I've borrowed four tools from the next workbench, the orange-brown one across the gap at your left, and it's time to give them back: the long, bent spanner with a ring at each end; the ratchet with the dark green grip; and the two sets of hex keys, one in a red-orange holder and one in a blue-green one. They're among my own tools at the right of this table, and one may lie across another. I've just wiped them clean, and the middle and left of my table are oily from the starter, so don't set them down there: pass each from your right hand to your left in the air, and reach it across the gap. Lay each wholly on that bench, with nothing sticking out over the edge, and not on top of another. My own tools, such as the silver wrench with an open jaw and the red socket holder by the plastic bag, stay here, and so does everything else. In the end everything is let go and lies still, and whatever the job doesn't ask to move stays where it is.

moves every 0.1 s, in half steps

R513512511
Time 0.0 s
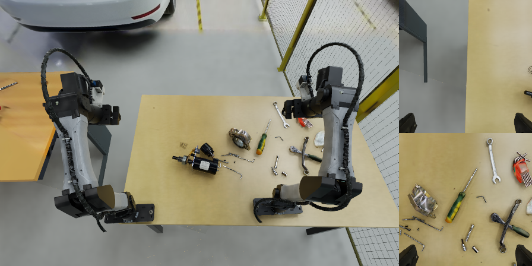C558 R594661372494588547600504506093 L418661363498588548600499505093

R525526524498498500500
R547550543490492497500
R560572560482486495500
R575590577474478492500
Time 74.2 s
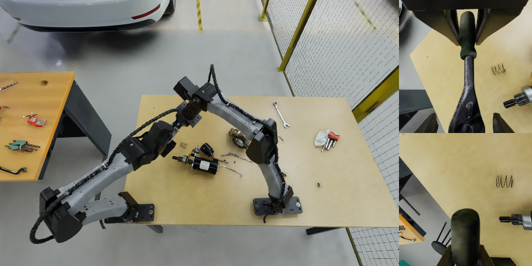C558 R483692377456589512571543444024 L470686360513568572572543446053

L502520506
L500520504
L500520502
L498522502
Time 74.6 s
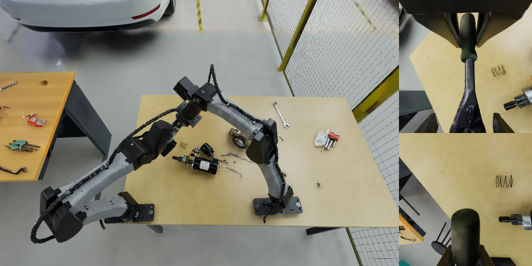C558 R483692377456589512571543444024 L470687361513568572572543446053

L498518502
L500512500
L502504500
hold
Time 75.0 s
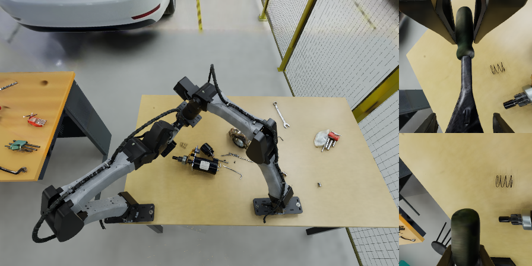C558 R483692377456589512571543444024 L470689361513570571571543445053

hold
hold
L500500500500500500460
L502498500500500500460
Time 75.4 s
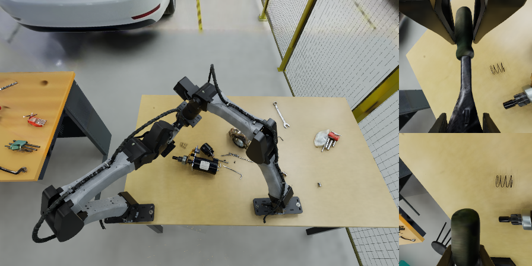C558 R483692377456589512571542444024 L470689361513570571571543445033

L502498500500500500466
L502498500500500500470
L502498500500500500470
L502498500500500500470
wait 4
R500500500500500500524
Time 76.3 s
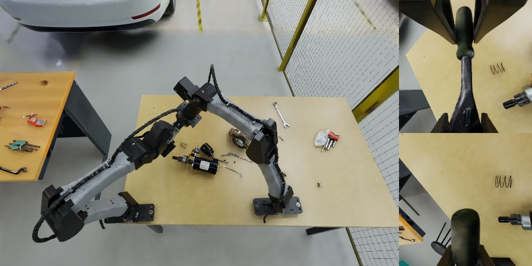C558 R483692377456589512571542444024 L470689361513570570571543444032

R500500502500500500524
R500500502500500500521
R502510502 L502486504506500494490
R506508502 L490488497509500493490
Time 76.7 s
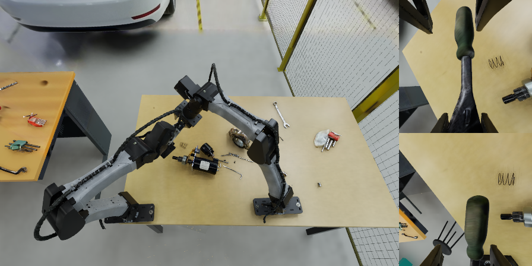C558 R483690377454588513570544444046 L470692360511573568570543443032

R512500503 L477498486509500493490
R522486505500500500500 L448498461509500493490
R532472508502500502500 L426492443506498494490
R545462519504500504500 L389488455509490493490
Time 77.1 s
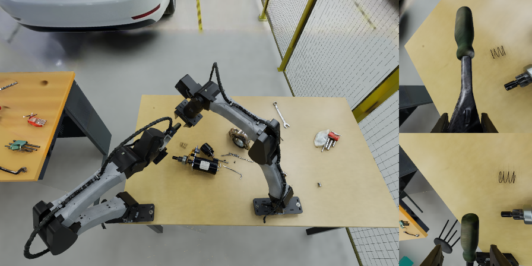C558 R484686377453587513569546445046 L461691354513570570572542445032

R558460530506500504500 L360490471506482494490
R571476551506498502500 L341506506504466494490
R574496563506498500500 L350516526504462494490
R570510571504496500500 L367518547507462488490
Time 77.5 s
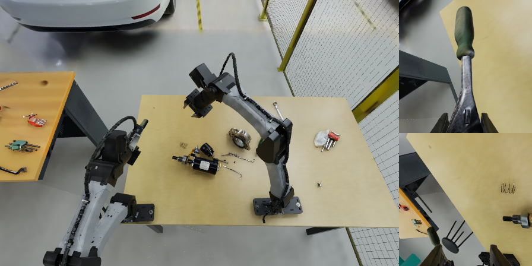C558 R494679385449584519565552445046 L431692353493568573586541470032

R565518572506494500500 L376512564515462485490
R554514566508492501500 L378496582523460485490
R546516561508492501500 L374486594531458486490
R535518552508492501500 L365480597535454488490
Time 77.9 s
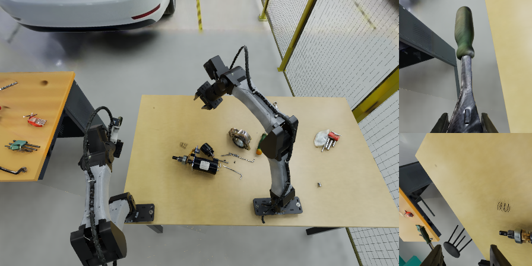C558 R503679395448582522564555447046 L408699361477571567594535495032

R529518548506492500500 L356476595537448490490
R521520541504494500500 L346468592541442493490
R518522535504494500500 L338456592542438495490
R508524529 L324450589544434499490
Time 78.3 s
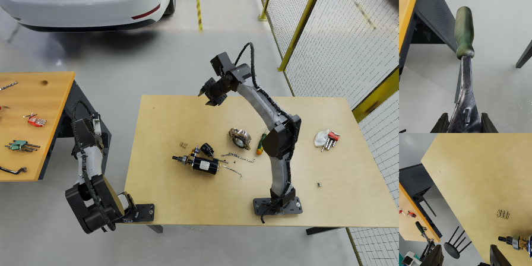C558 R507678400446581525564558450046 L386705371464571561593526525032

R503526522 L318452580542432501490
R501528516 L315462570540430501490
R501530514 L314472560538428500490
R503530514496498496500 L314480548536426500490
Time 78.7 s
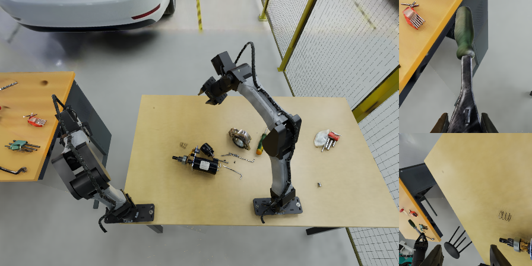C558 R507677401445580525564559452046 L359708380447568551580519557032

R503530514496498496500 L313484540534426500490
R503530512496498496500 L314488532532424500490
R501524510 L314494526530424500490
R500512506 L316504518526426498490
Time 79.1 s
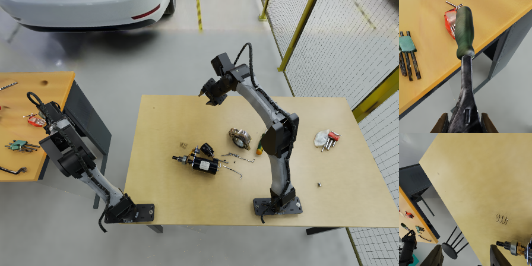C558 R507681402447581523566557451046 L331712386433565536555510583032

L323518509522426495490
R498496500 L332538501516438495490
R500494500 L340552498510448495490
R500496500 L380570492506466496490
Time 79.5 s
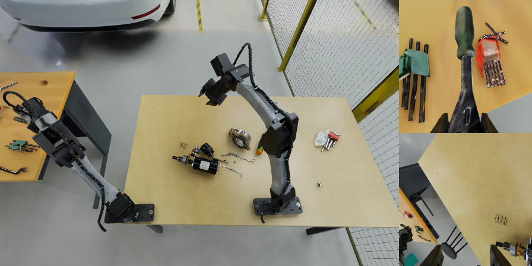C558 R507682402447581523566557451046 L304719390427565522530501595032

R500496500 L412582490502478498490
R500496500 L457576489500488498490
L474558498500492502490
L480528503504494506490
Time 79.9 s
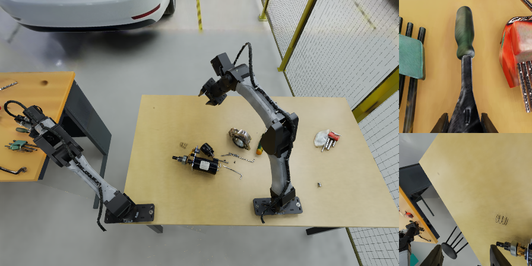C558 R507681402446581523566558451046 L298735388430569516525503597032

L478506507507494510490
L478496507507494512490
L480500505507496510490
L482498503505496510490
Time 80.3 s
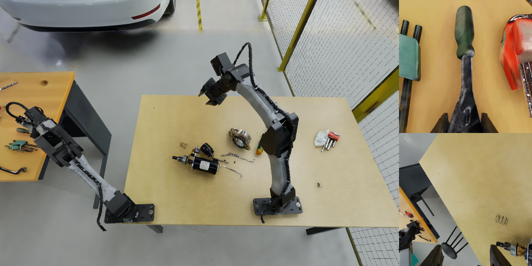C558 R507681402446581523566558451046 L297737388429568517525502597032

L484496503505496508490
L484498501503496508490
L486500499504496506490
L486500499504496506490
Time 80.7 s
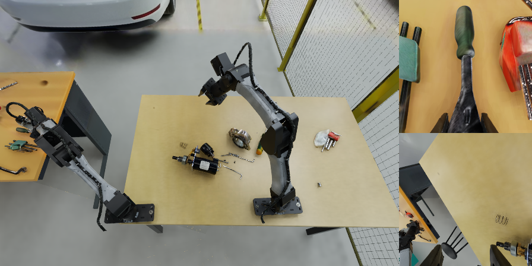C558 R507681402446581523566558451046 L297737389428568517525501597032

L486498499504496506490
L488496499504496506490
L488496497502496506490
L490494495502496504490
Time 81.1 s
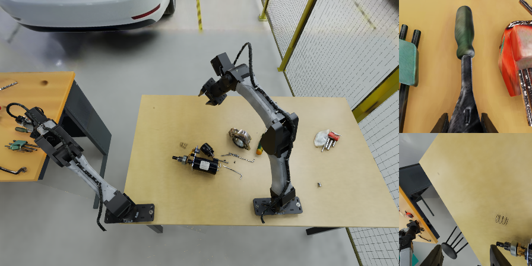C558 R507681402446581523566558451046 L296737389427566518524501597032

L494496496
L496498496
L498500496
hold
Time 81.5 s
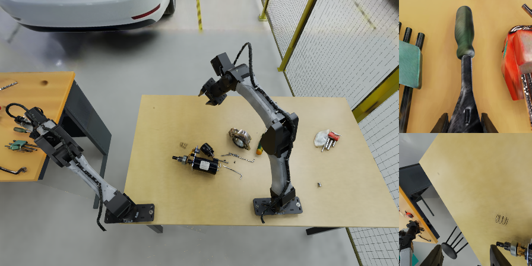C558 R507681402446581523566558451046 L295736389426565517523500597032

hold
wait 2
L502500500500500500520
L500498500500500500520
L500500500500500500518
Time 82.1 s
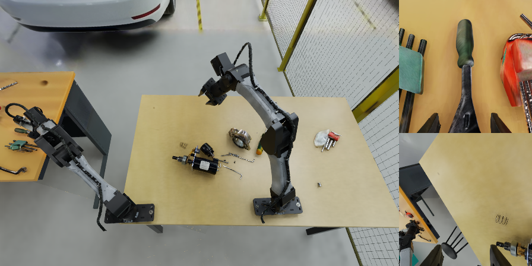C558 R507681402446581523566558451046 L294735389424562517522499598050

L508510499496502494500
L518494495495502492500
L524474494495502492500
L551440487496502494500
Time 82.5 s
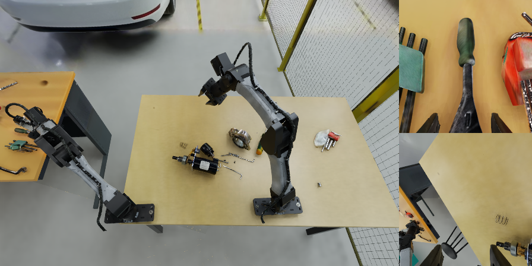C558 R507681402446581523566558451046 L295735388425564516522500598050

L573404485496502494500
L604372479
L621356484
L629380484
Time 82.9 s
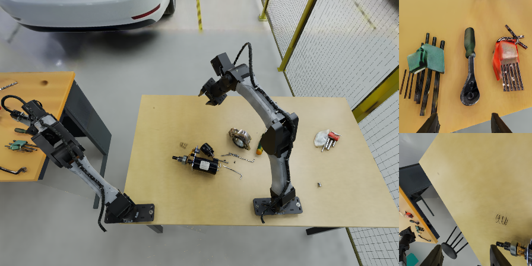C558 R507681402446581523566557451046 L308715385424563517521499598050

L621410482
L596450478494500494500
L576480473493500491500
L552502477491500491500
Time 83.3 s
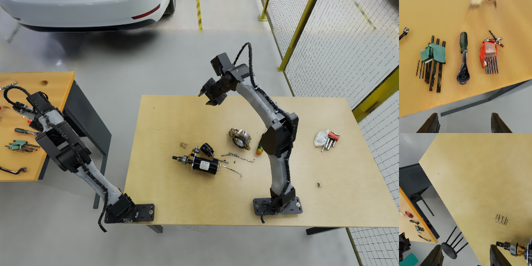C558 R507681402446581523566557451046 L320703383423561519522498598050

L537510482491500491500
L527510490493500491500
L527508492492502493500
L524506494494502494500
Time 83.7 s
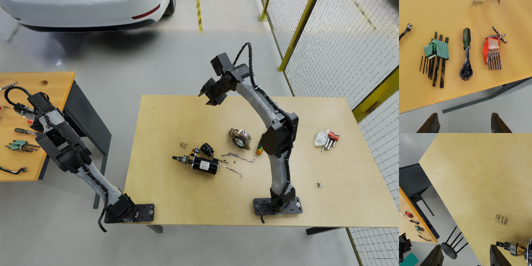C558 R507681402446581523566557451046 L321704382424563517521499598050

L524506496494502494500
L522504495494502496500
L514500495
L506498496
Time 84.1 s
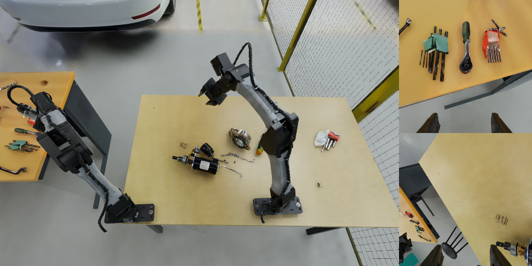C558 R507681402446581523566557451046 L324704382425565516522501598050

hold
hold
hold
hold
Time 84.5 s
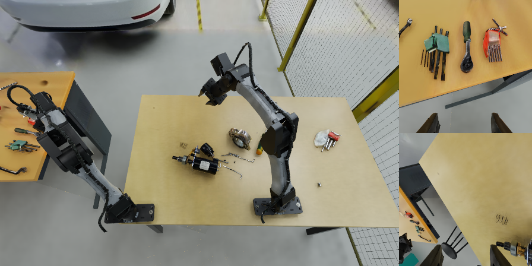C558 R507681402446581523566557451046 L324704382425565516522501598050

hold
hold
hold
hold
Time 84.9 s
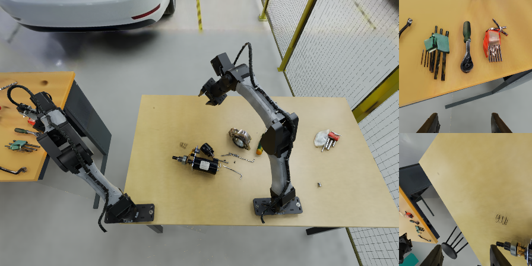C558 R507681402446581523566557451046 L324704381425565516522501598050

hold
hold
hold
hold
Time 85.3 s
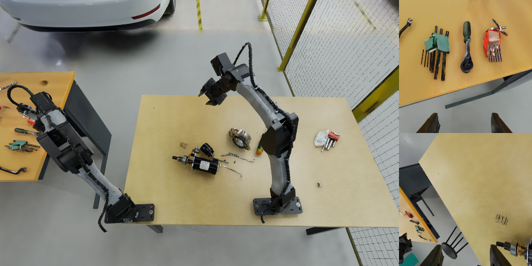C558 R507681402446581523566557451046 L324704381425565516522501598050

hold
hold
hold
hold
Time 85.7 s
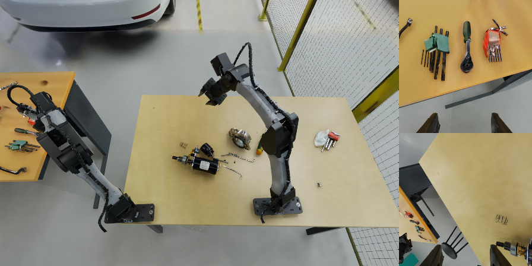C558 R507681402446581523566557451046 L324704381425565516522501598050

done
